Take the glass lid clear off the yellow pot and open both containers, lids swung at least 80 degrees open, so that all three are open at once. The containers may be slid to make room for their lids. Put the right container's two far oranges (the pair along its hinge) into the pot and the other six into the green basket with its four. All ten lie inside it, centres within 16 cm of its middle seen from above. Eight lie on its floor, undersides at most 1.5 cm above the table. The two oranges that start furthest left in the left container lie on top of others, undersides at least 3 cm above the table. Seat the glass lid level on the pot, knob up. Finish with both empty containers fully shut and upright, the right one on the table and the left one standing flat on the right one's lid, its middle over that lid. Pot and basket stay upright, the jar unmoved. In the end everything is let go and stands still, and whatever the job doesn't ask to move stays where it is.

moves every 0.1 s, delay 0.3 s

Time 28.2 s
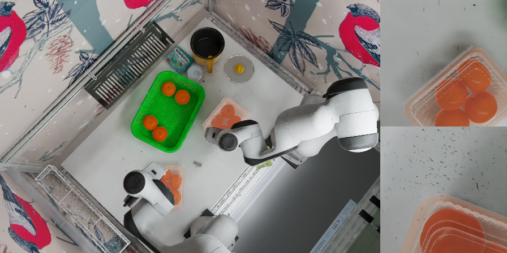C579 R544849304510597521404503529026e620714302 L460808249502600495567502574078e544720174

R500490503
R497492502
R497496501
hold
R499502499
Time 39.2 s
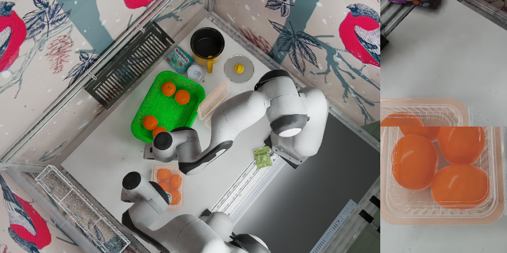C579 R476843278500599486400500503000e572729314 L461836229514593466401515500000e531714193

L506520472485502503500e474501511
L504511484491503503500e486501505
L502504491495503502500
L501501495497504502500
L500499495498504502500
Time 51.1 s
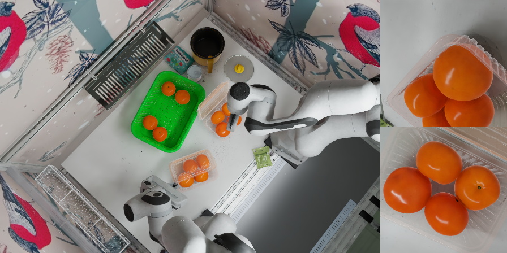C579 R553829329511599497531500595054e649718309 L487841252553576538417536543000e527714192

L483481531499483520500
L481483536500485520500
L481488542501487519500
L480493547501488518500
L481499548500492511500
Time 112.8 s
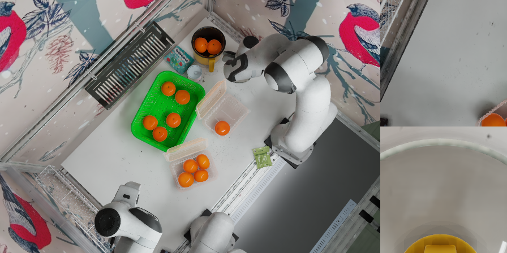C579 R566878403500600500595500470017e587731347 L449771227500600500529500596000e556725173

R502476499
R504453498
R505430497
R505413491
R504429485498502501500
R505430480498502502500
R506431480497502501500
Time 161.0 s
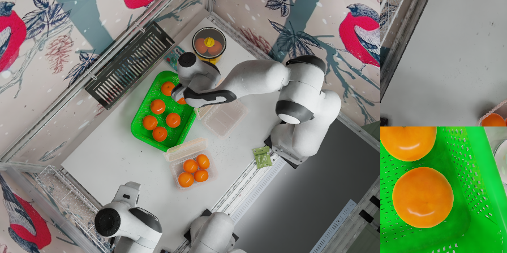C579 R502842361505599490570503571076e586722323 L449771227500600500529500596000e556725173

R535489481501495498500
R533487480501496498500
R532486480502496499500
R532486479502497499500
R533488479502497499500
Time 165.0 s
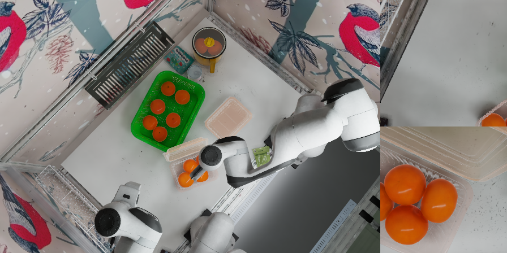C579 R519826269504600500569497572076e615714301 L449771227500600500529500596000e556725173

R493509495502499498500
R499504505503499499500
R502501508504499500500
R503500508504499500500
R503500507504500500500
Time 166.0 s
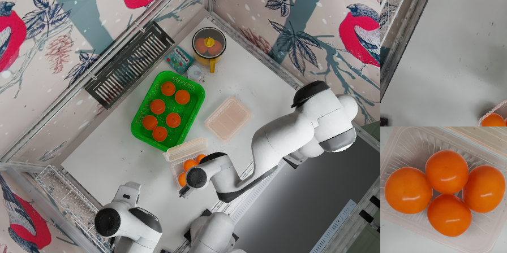C579 R511830257507600502570494571076e600717301 L449771227500600500529500596000e556725173

R503499500
R502499501
R501499501
R501498501
hold
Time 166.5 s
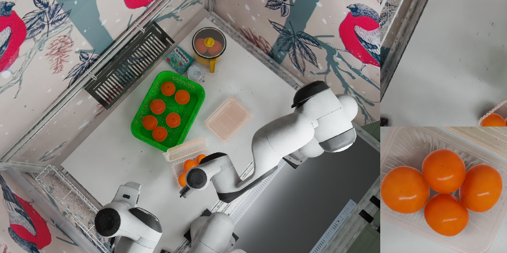C579 R512831257507600502570493571076e600717301 L449771227500600500529500596000e556725173

hold
hold
hold
hold
hold
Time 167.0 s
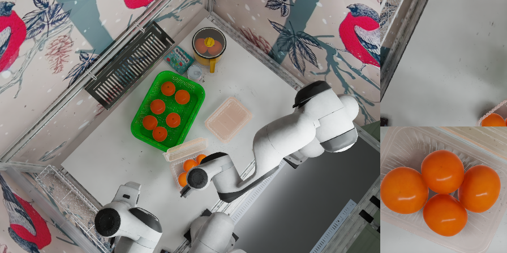C579 R512830257506600503570493571076e600716301 L449771227500600500529500596000e556725173

R506516506496502505500
R512531512493505510500
R516542516490507514500
R520547519488509515500
R516543515491507511500
R509539511495504507500
R500536504497502503500
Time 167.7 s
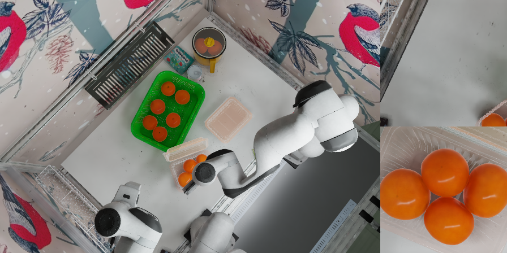C579 R515838259497600497572504569076e600716301 L449771227500600500529500596000e556725173

R492537498497501501500
R489539494497501500500
R488541492497501500500
R488538491497501499500
R487534490497500499500
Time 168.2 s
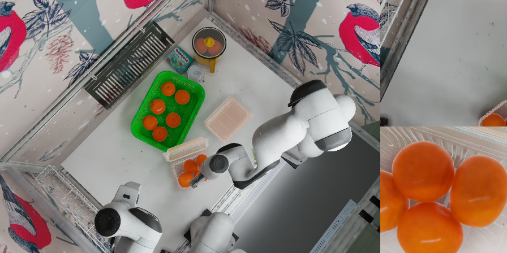C579 R520852264489599493574513566076e595718301 L449771227500600500529500596000e556725173

R487530490
R486527491
R487526491
R488526492
R488527492
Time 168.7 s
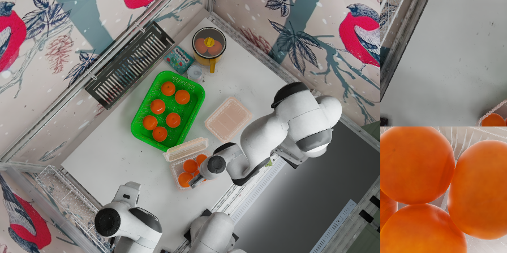C579 R519862263490599493574512566076e584723301 L449771227500600500529500596000e556725173

R488527492
R489522493
R489517494
R491513495
R493512496
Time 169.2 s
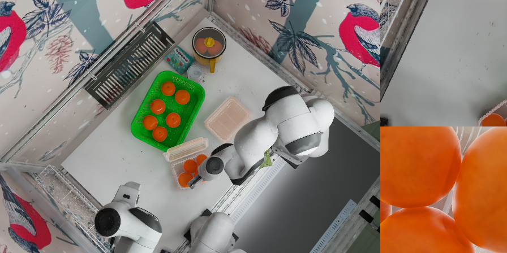C579 R518868262490599492574513566076e579726299 L449771227500600500528500596000e556725173

R493511496
R493511496
R494510497
R495508498
R497505499
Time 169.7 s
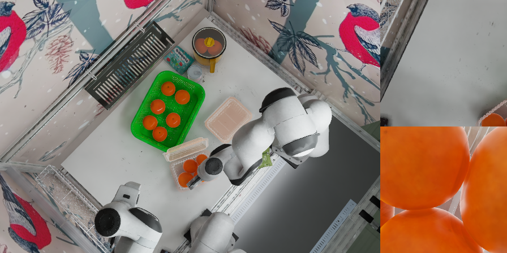C579 R517869262490599492574513565076e577727298 L449771227500600500528500596000e556725173

R499502500
hold
R501497501
R501497501
R501497501
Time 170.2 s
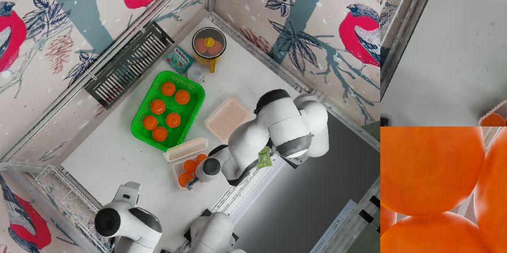C579 R515872261490599491575513565076e573730298 L449771227500600500528500596000e556725173

R501497501
R501497501
R501497501
R501497501
R501497501
R501497501
R501497501
R501497501
R501497501
R502498501
R502498501
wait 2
R500500500500500500495
R500501500500500500495
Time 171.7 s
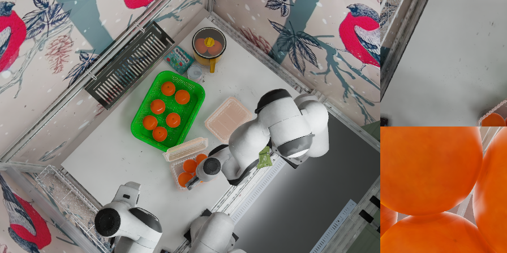C579 R515871261490599491575514565076e574729298 L449771227500600500528500596000e556725173

R500501499500500500495
R500501499500500500495
R500501499500500500495
R500501499500500500495
R500501499500500500495
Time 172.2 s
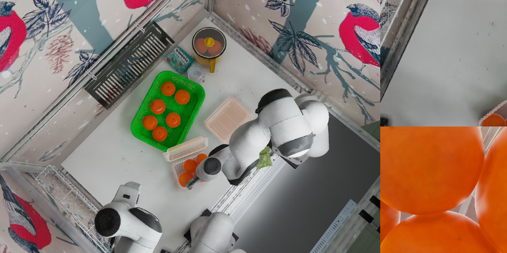C579 R516871261490599491575514565069e574729298 L449771227500600500528500596000e556725173

R500501499500500500495
R500501499500500500495
R500501499500500500507
hold
hold
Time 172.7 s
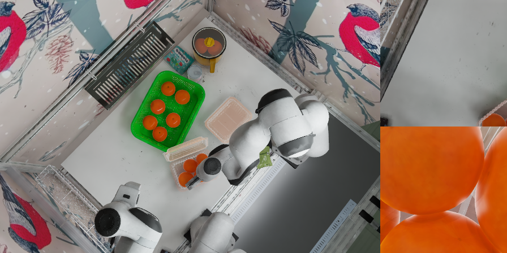C579 R516871261490599491575514565066e574729298 L449771227500600500528500596000e556725173

hold
R500489500
R500477501
R501466501
R502457503
R502447507
R502441512502499498500
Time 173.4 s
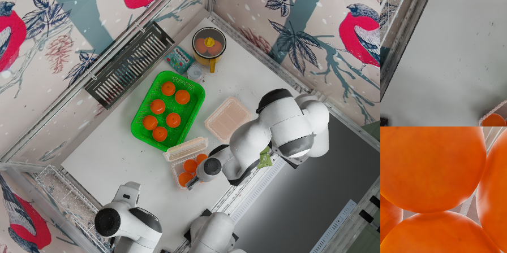C579 R515868260489599490575515565066e577727299 L449771227500600500528500596000e556725173

R501432518503499497500
R499425522504499496500
R498420523504498496500
R497417522503498496500
R495418521503498495500
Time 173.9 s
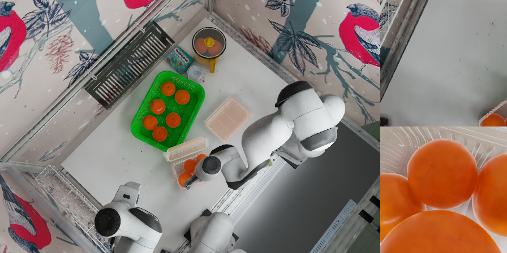C579 R514851262490599492576513564066e591720302 L449771227500600500528500596000e556725173

R494421520502498495500
R491431525501497495500
R487440530500497494500
R482455539500497494500
R478467546500498493500
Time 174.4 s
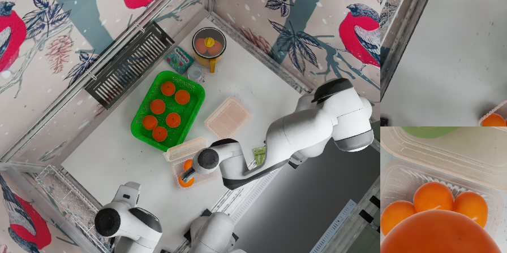C579 R511822271494600499577505564066e613714302 L449771227500600500528500596000e556725173

R473481555501497493500
R470491562502497493500
R466503563502496493500
R464512563501496492500
R463523560501496491500
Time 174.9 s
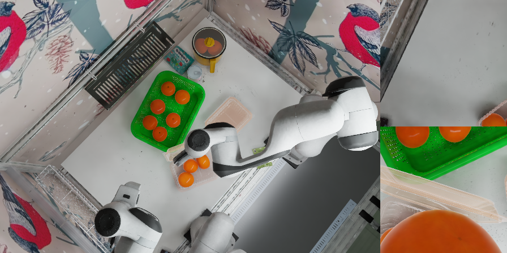C579 R504806291499600504578499563066e616714304 L449771227500600500528500596000e556725173

R463530557500496491500
R464539554500496492500
R465545552500496492500
R465549551501496493500
R465552551501496494500
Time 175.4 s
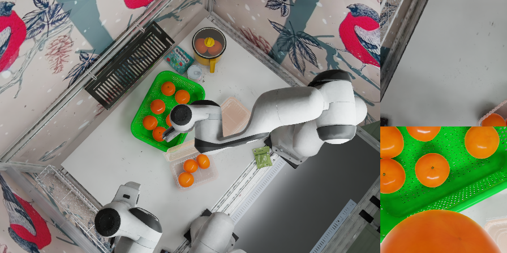C579 R495811313504600508578492562066e604715308 L449771227500600500528500596000e556725173

R464553551500496495500
R464554551500497495500
R466553548500497495500
R469552545500497496500
R476549533499496497500
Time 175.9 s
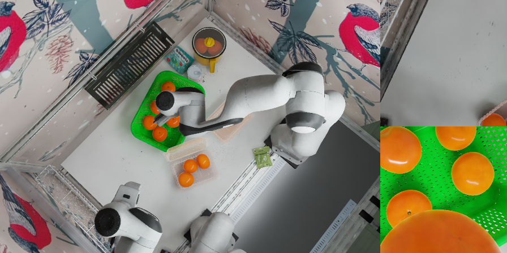C579 R485831335512598513577482562066e584723318 L449771227500600500528500596000e556725173

R484547522498496498500
R491544513497496499500
R495542508497497499500
R496536506498497500500
R495531505498497500500
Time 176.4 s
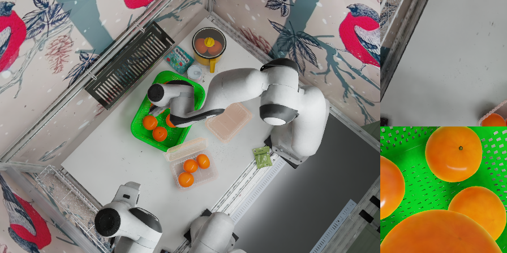C579 R479848346516598515576478561066e571732324 L449771227500600500528500596000e556725173

R495526504
R494523502
R494522502
R493522502
R494523502
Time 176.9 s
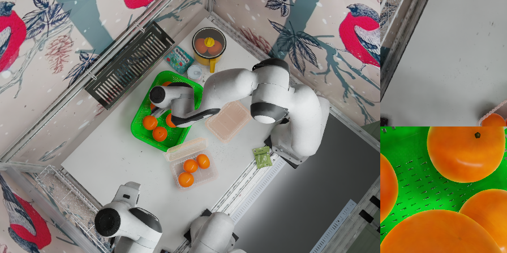C579 R480861348516598515575478563066e565738327 L449771227500600500528500596000e556725173

R494525503
R494520502
R493514502
R492508502
R492504502
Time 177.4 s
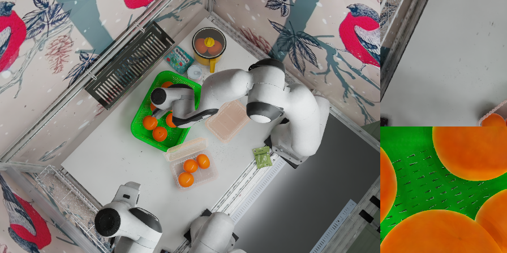C579 R480866348516598514574479564066e563740327 L449771227500600500528500596000e556725173

R492503502
R493503501
R494504501
R496504500
R498503500
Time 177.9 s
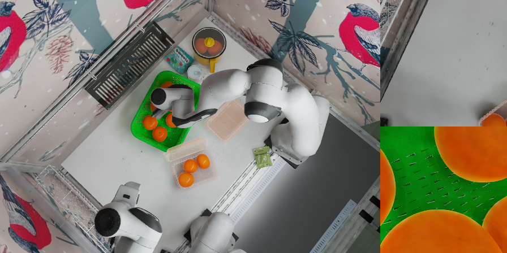C579 R479868348516598514574479564066e562742328 L449771227500600500528500596000e556725173

hold
hold
R501498500
R501498500
R501498500
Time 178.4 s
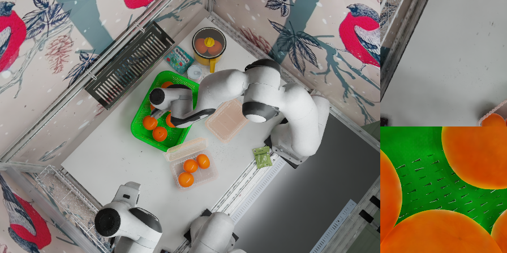C579 R478870348515598514574479564066e561743328 L449771227500600500528500596000e556725173

R501498499
R502498499
R502498499
R502498499
R502498499
R501498499
R501498499
R501498499
R501498499
R501498499
R501498499
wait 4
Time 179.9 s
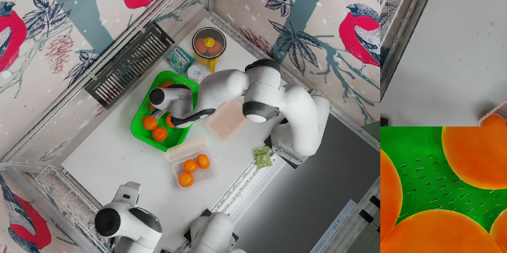C579 R478869348516598514574479564066e561743328 L449771227500600500528500596000e556725173

hold
R501501500499501500514
R501501500499501500513
R501501500499501500509
hold
hold
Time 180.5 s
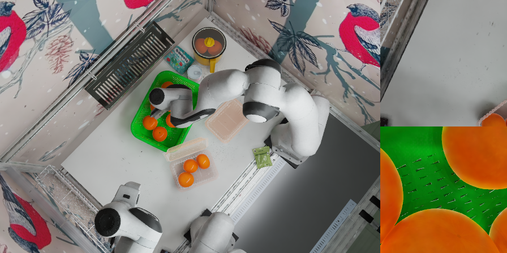C579 R478869348516598514574479564073e561743328 L449771227500600500528500596000e556725173

hold
hold
hold
R499486499
R498472498
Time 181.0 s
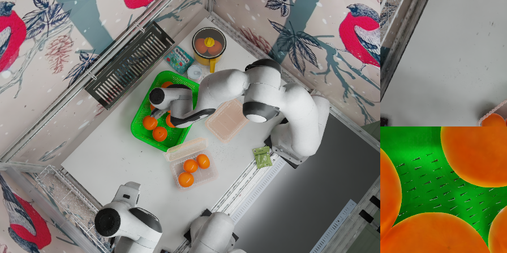C579 R479869348516598513574479564077e562742328 L449771227500600500528500596000e556725173

R497459497
R496451497
R500448490501498501500
R504449484500497501500
R512449471499494501500
R518449462498492500500
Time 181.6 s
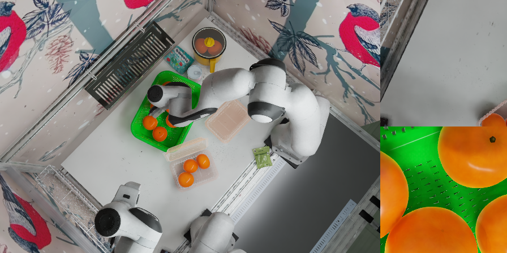C579 R477857347516598513574480564077e566737326 L449771227500600500528500596000e556725173

R523448456498491501500
R525447454498491501500
R526446454498491501500
R526446454498491501500
R525446454499491501500
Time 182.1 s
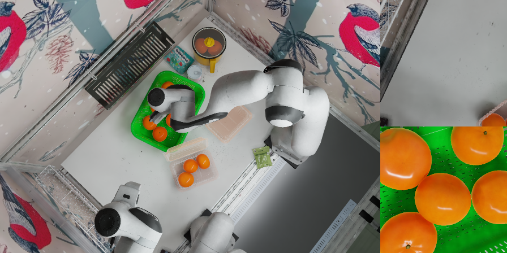C579 R481838334514598511568483571077e578727320 L449771227500600500528500596000e556725173

R524447455499491502500
R524452453498491502500
R524457451498490502500
R526469447498490502500
R527479443498491502500
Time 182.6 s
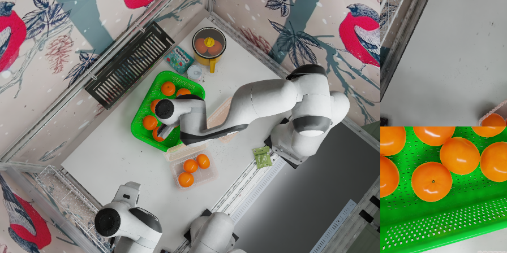C579 R490817315512599508559486579077e593718312 L449771227500600500528500596000e556725173

R529493440498491502500
R529502439498491502500
R528514441498491502500
R525522443498491503500
R523531445498491504500
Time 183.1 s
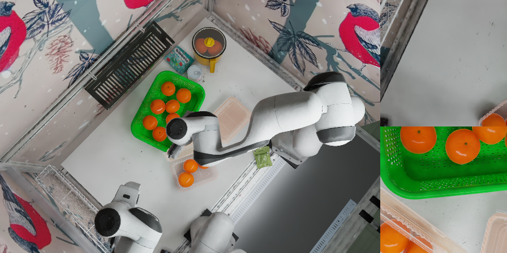C579 R500810293511599506549490587077e605715305 L449771227500600500528500596000e556725173

R522536446498492504500
R521538446497493504500
R520540445497493503500
R511529460497496503500
R502519475
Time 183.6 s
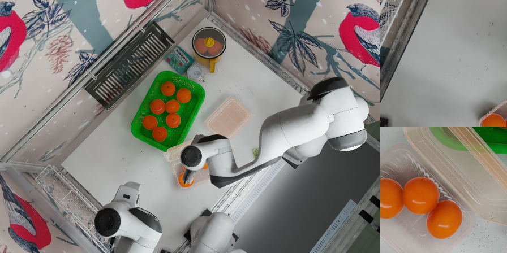C579 R511820272509600504536493593077e609715302 L449771227500600500528500596000e556725173

R494509488498502502500
R491504494499503502500
R490503495499503502500
R491503495499503501500
R492503495
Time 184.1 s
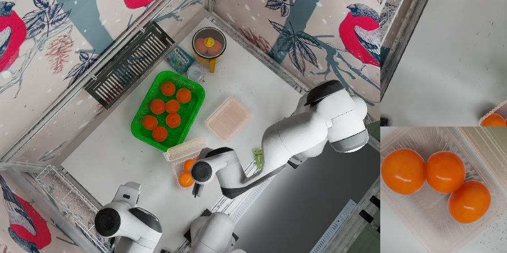C579 R516827263508600503530494595077e608715300 L449771227500600500528500596000e556725173

R493502496
R494501497
R496500498
hold
hold
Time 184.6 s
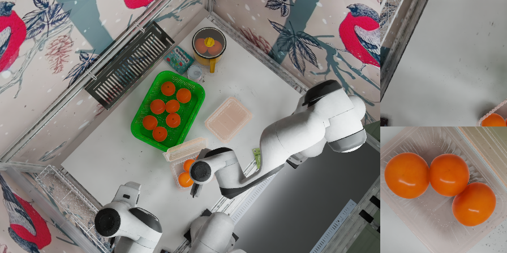C579 R515827262507600502533496594077e606715301 L449771227500600500528500596000e556725173

R501499501
R502499502
R502499502
R501499502
R502499502
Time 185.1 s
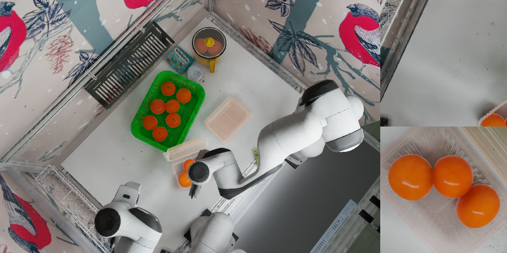C579 R514828261507600502533496594077e605715301 L449771227500600500528500596000e556725173

R502499501
R502499501
R502499501
R502499501
R502499501
R502499501
R502499501
R502499501
R504511505506504502500
R505522510513507504500
R508533512517510505500
R508542508518511506500
R506546505517511506500
R504548503516510505500
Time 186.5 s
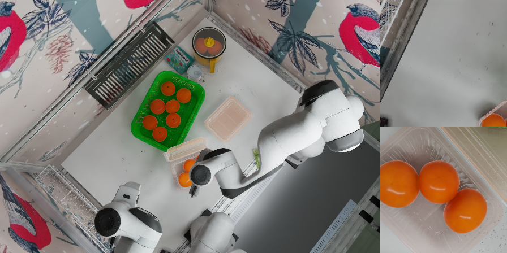C579 R514830265505599511537488592077e604716301 L449771227500600500528500596000e556725173

R502547503510507503500
R501545503505505500500
R499542505
R497540507
R496539506497500499500
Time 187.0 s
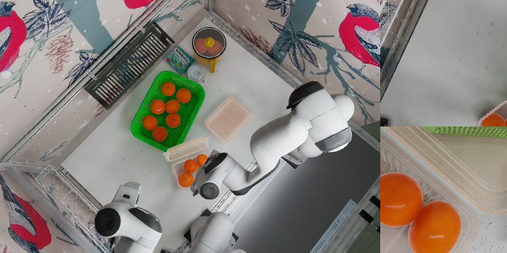C579 R518843270499594535550470581077e596718301 L449771227500600500528500596000e556725173

R497539505496500499500
R498536503496500499500
R499534502497500499500
R499530500497500499500
R499528499497500499500
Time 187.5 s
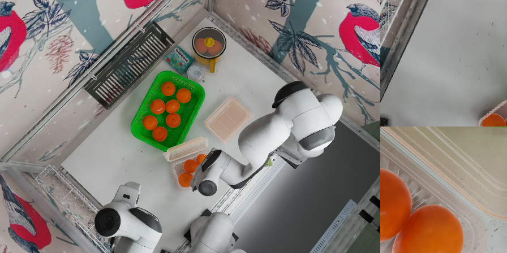C579 R517856275500593537552468579077e585722302 L449771227500600500528500596000e556725173

R499526499497500500500
R498526499497500500500
R498526499497500500500
R498527499497500499500
R498522497497500499500
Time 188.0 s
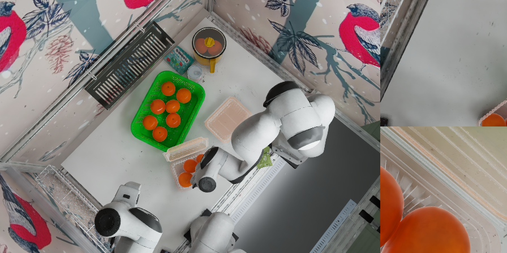C579 R518863278500593538552468579077e580725303 L449771227500600500528500596000e556725173

R497517495497500499500
R496512494497500499500
R496510494497500500500
R496510494497500500500
R496510494497500500500
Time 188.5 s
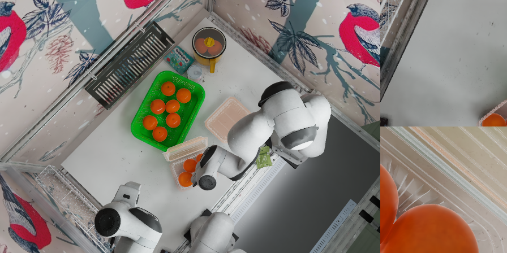C579 R518867279500593537552468579077e576727303 L449771227500600500528500596000e556725173

R496509495
R496507496
R497504498
R498501499
hold
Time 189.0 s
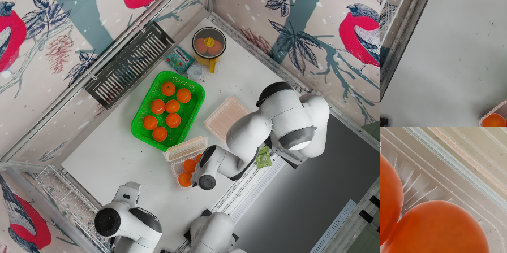C579 R518869278500594535551469580077e575728303 L449771227500600500528500596000e556725173

R500498500
R501497501
R501497501
R501497501
R501497501
R501497501
R501497501
R501497501
R501497501
R501497501
R501498501
R501498501
R502499500
R502500500
